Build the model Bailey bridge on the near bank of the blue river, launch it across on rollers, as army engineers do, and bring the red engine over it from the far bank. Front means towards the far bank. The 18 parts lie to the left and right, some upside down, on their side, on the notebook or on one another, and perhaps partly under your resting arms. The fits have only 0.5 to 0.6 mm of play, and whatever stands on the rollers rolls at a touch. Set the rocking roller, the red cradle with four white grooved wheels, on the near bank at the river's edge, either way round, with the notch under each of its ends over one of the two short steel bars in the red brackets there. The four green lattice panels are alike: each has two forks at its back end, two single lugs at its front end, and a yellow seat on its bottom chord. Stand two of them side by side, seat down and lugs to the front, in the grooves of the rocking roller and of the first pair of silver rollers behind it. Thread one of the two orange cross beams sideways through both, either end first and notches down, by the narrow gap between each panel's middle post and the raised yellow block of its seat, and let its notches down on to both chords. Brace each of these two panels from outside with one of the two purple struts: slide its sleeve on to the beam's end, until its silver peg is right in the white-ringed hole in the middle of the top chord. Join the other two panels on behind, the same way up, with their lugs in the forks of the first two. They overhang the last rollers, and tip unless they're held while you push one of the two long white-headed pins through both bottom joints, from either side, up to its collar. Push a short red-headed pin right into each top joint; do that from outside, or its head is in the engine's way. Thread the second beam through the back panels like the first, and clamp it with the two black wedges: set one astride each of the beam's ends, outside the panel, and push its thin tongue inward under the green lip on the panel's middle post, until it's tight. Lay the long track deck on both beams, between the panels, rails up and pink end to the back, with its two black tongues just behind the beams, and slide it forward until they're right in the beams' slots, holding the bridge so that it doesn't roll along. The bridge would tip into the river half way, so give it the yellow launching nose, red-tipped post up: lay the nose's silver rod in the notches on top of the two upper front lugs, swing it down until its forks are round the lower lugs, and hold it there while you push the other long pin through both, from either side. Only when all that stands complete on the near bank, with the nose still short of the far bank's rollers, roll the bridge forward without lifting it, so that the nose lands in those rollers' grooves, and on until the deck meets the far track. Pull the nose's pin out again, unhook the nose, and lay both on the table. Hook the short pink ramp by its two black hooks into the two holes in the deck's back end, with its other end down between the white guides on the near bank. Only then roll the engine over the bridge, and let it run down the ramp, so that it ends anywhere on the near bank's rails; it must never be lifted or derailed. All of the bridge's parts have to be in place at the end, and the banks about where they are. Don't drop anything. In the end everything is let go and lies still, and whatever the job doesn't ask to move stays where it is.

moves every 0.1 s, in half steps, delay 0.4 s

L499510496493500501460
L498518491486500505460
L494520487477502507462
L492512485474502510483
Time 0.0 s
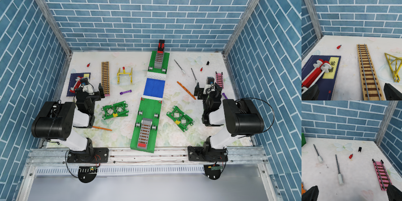C560 R586690387514517597598486488093 L422692383487520597599502513092

L485508489469504514491
L483512493465506515500
L476520494457508514500
L473526494451510514500
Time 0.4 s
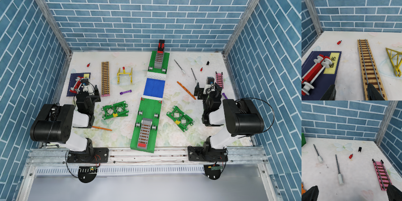C560 R586690387514517597598486488093 L422694381486526596599504513041

L469524498448514514500
L466526501444516512500
L463526503444518509500
L464530505441520506500
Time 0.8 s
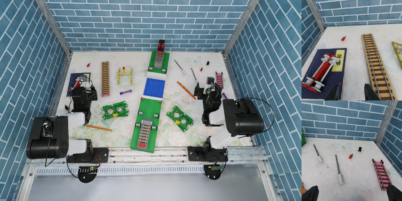C560 R586690387514517597598486488093 L418693382485537592599512512037

L463540503439522503500
L463540503438522499500
L464538505439524495500
L464536505441524490500
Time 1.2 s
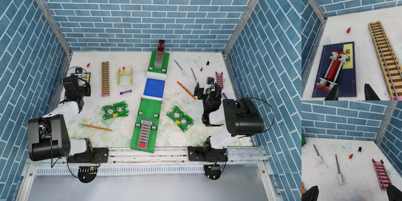C560 R586690387514517597598486488093 L410692385485555582598519505037

L469538504446524486500
L476538500450522485500
L489532491460518485500
L496530490466516485500
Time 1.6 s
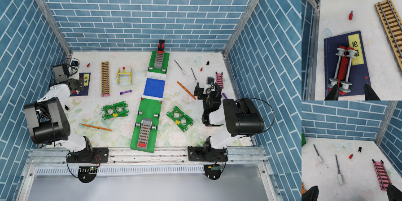C560 R586690387514517597598486488093 L400694390489574566598520493037

L501524492471514485500
L497522497477512486500
L500518494481510487500
L503518492484508488500
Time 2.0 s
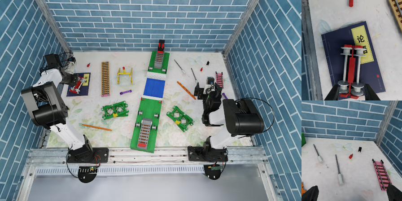C560 R586690387514517597598486488093 L393698394497586550598514482037

L503516495485508489500
L502516499488506489500
L503514497489506491500
L505514496491504492500
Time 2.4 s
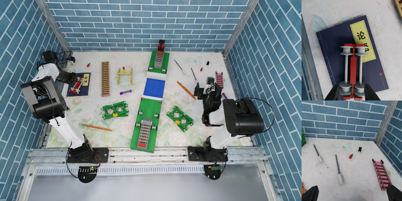C560 R586690387514517597598486488093 L391700396502591542597508477037

L505512496492504491500
L506508498493504492500
L506506495493502492500
L508504493495502494500
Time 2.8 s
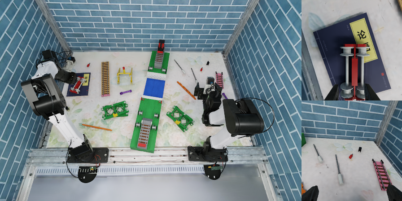C560 R586690387514517597598486488093 L390702396505592539597505475037

L508504493495502494500
L506506495495502494500
L506506495496502495500
L505504496
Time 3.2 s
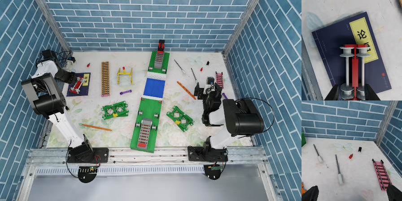C560 R586690387514517597598486488093 L390702397506592538597504475037

L503502497
hold
hold
hold
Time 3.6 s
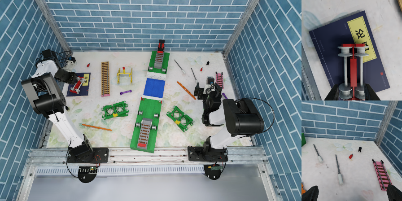C560 R586690387514517597598486488093 L391703396508593536596502474037

hold
L500504506503500500500
L501508513506500500500
L502522514
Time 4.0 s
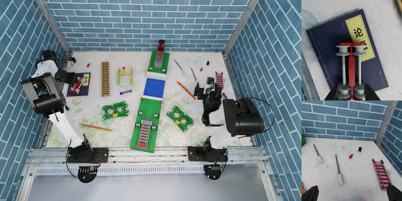C560 R586690387514517597598486488093 L391703396509593535596501473037

L505532514
L505532509
L508534503
L507532502
L508530501
L508532501
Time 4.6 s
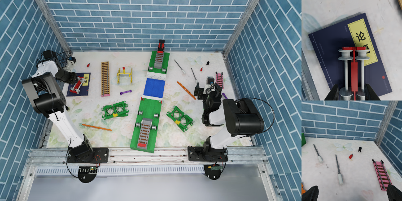C560 R586690387514517597598486488093 L390705398508592537596502473037

L508530501
L508526501
L510524499497500500500
L510522499
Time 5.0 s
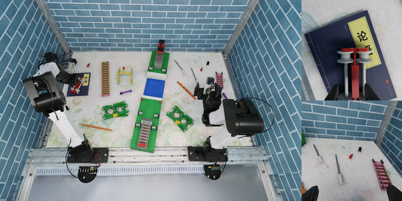C560 R586690387514517597598486488093 L390708398508592538596502473037

L511522498
L513520497496500498500
L512516495
L512514495
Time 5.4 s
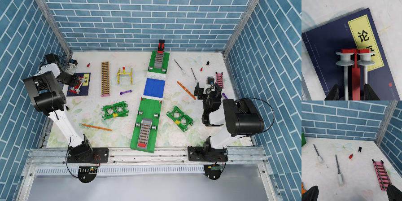C560 R586690387514517597598486488093 L390711399508592538596502473037

L510512496
L510510496
L510510496
L510510496
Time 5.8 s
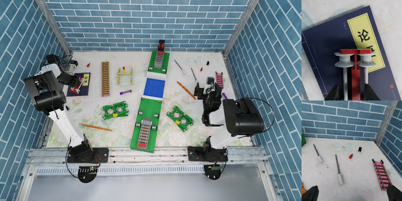C560 R586690387514517597598486488093 L390712399509593537596502473037

L507508496
L505506496
hold
hold
hold
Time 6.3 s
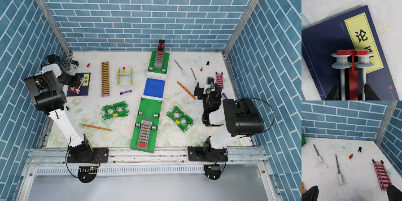C560 R586690387514517597598486488093 L391713398509593536596501473037

hold
hold
hold
L497500500501500502464
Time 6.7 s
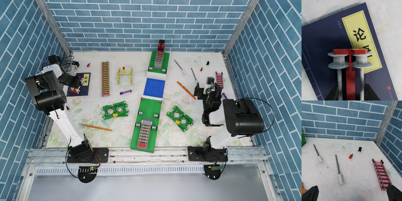C560 R586690387514517597598486488093 L392714398510593536596500473037

L497500500501500502464
L497498500501500502485
L499498498501500502489
L497498500501500502489
L499498498501500502489
L499498498
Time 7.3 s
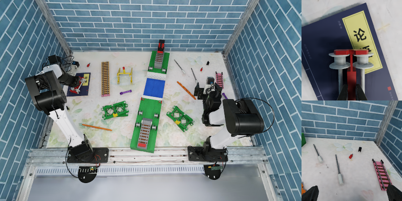C560 R586690387514517597598486488093 L392714398510593536596500473012

L499498498
L497500500
hold
R492494494502492499460 L498492494497500500490
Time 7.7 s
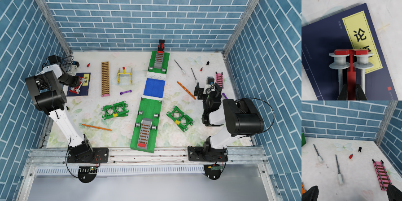C560 R586690387514517597598486488093 L392714398509593536596501473012

R487488488506484498460 L498482489496500498490
R471484473507472496461 L500460484496498495490
R457474460509462495481 L502438485498498494490
R439454455515454492490 L511412488502494487490
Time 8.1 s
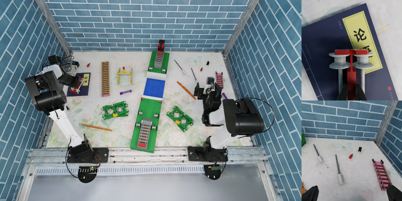C560 R586690387514517597598486488083 L392714398509593536596501473012

R429444456519450491500 L519392494507490481490
R421448458518448490500 L541378499512484471490
R416456459514448488500 L565378496513482460490
R419460459514450488500 L584390487510482454490
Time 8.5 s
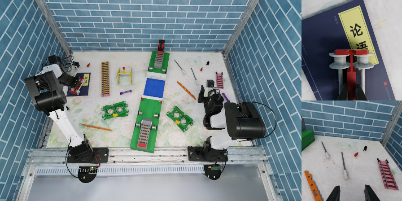C560 R583689383504516599599486499035 L393713396511594533596498474012

R423466461511454488500 L590400485506482452490
R434482464506460489500 L587414487504484456490
R433488463504462489500 L592424483502486456490
R432490461505462490500 L594428479499486456490
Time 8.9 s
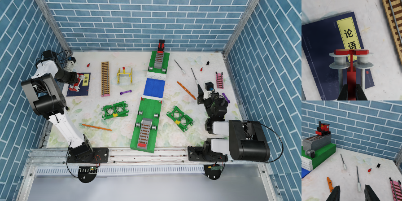C560 R573678377481503598596481519035 L397700394518591536597489481012

R433488460505464490500 L592432475497488457490
R435488462506464489500 L595432475496488459490
R435488462508464491500 L598432475494490457490
R437486465509466489500 L595434475493490458490
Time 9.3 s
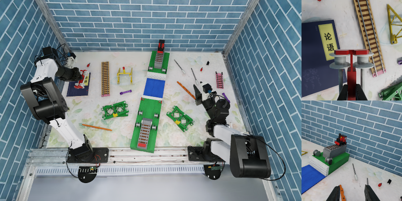C560 R564671372464497593591475534035 L408690392530587539595473488012

R438478466512466489500 L597436474492490457490
R438466466516466491500 L597436471489490457490
R441460469519468491500 L594436471487490458490
R438452472522468492500 L597436471486492459490
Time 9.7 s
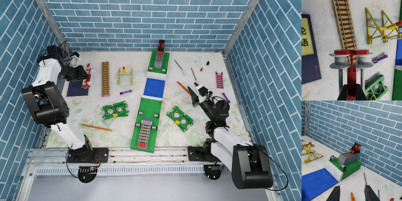C560 R555668367449494586583470548035 L420684389541583539590458495012

R438448472525468492500 L598436470484492458490
R442448473525470492500 L593440469483494459490
R444448475525470492500 L593438469483494459490
R444448475525468492500 L594438471481494460490
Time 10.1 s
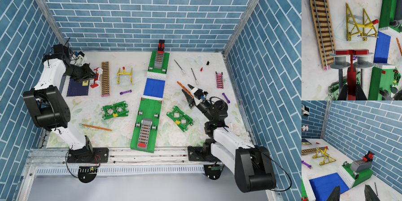C560 R546665362435492576573464558035 L433678386552577536583444502012

R445450476526470493500 L591438471483496462490
R446454478526470493500 L593438469480496462490
R446456478526470493500 L593438469477496462490
R450456480524472495500 L587440472478498463490
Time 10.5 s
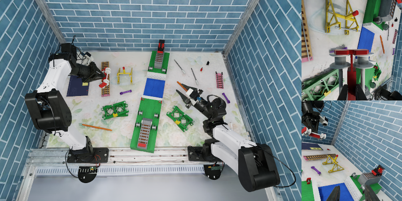C560 R538660359424488564562457565035 L445673383562572532573433510012

R457460484523474496500 L588440471477498464490
R463466488521476497500 L588438471475498466490
R468472491519480497500 L583438473477500467490
R476476491516484500500 L586438470474502467490
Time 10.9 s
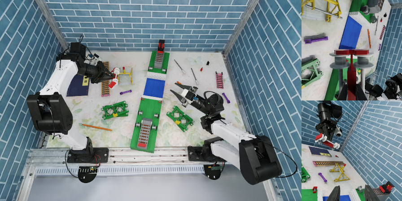C560 R529656356415486551550450570035 L459669379571566525564425519012

R482478492513490499500 L587434472473502466490
R488482495510492499500 L580436476475502469490
R489484496510494499500 L582434476474504470490
R493484498508496501500 L584434477471504470490
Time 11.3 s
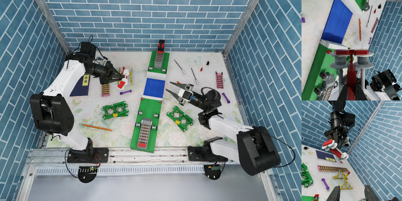C560 R524653356410485541542444572035 L471666375578561516555422530012

R493486498506496500500 L574438481473504473490
R495486497506498500500 L578444480468506472490
R495486497506498500500 L579448481464508473490
R496488498 L569452485469508477490
